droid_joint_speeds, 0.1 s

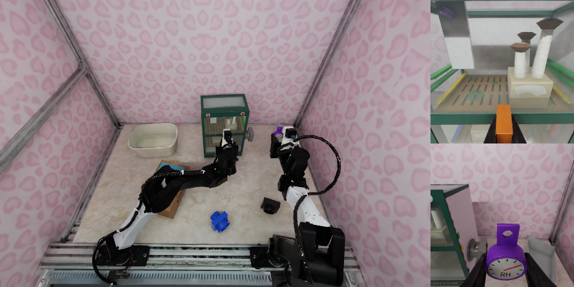R joints -9 68 36 32 -14 0, 402 -327 279, 100 8 -1, 8 -100 0, 42. L joints -55 136 99 40 -60 2, 467 -105 199, 100 9 1, 9 -100 0, 14. Camera -145 -62 880, 64 0 -77, 1 -100 0

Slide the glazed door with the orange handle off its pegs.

[0.00, 0.00, 0.00, 0.00, 0.00, 0.00, 1.00, -0.19, -0.28, -0.28, 0.11, -0.19, 0.05, 1.00]
